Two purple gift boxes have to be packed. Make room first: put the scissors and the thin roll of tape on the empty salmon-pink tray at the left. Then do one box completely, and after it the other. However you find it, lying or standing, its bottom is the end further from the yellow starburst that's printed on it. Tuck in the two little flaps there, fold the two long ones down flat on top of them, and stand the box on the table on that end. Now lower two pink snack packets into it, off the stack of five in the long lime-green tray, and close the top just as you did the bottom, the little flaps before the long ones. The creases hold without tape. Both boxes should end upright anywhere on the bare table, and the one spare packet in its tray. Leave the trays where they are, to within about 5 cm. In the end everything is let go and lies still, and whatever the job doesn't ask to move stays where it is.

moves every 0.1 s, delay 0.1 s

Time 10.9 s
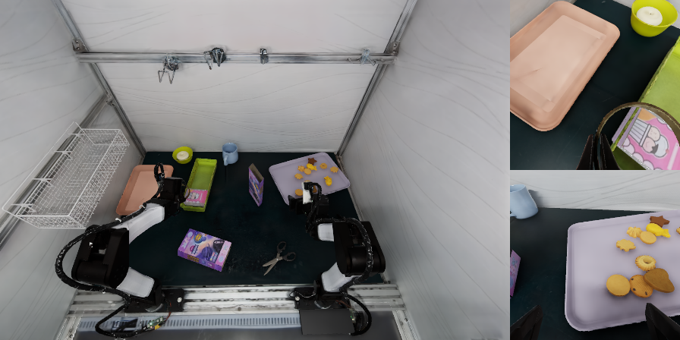C551 R556711385478543588597506522094 L409707380461567563584497555006

L456501502502481501500
L456503501502481502500
L456505500501481502500
L456507499501481502500
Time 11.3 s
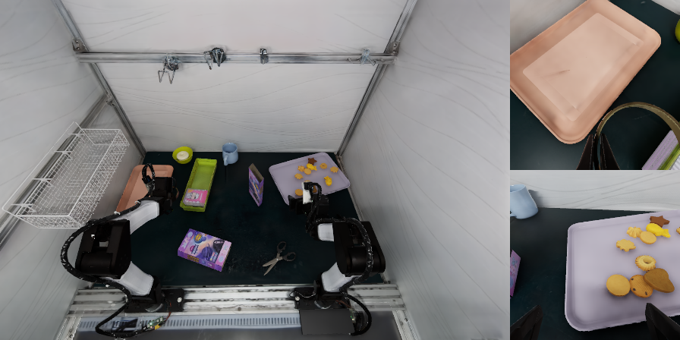C551 R556711385478543588597506522094 L395712379451569553573499568006

L457507500501481502500
L458508499502482502500
L462510501503483502500
L467510502504486502500
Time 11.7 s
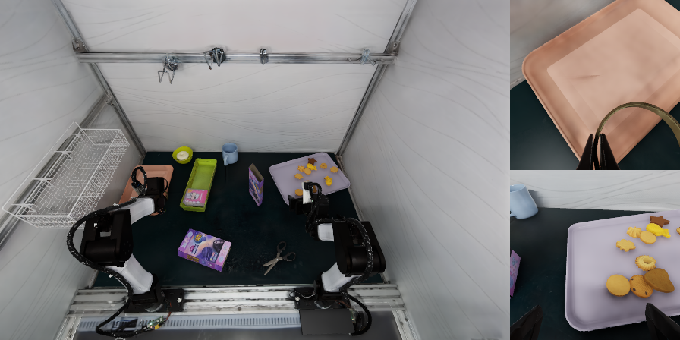C551 R556711385478543588597506522094 L383718376444572541560502580006

L477503506505489503500
L485502509506492503500
L490501511507495504500
L491502510507495504500
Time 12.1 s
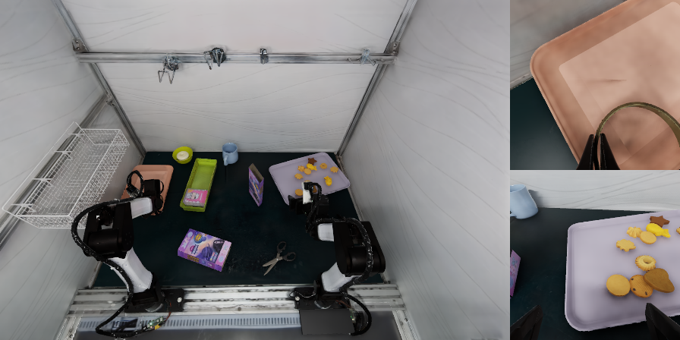C551 R556711385478543588597506522094 L377724375441573535553502585006

L492503506505496504500
L493503502503496503500
L494504499502496503500
L495504498501497503500
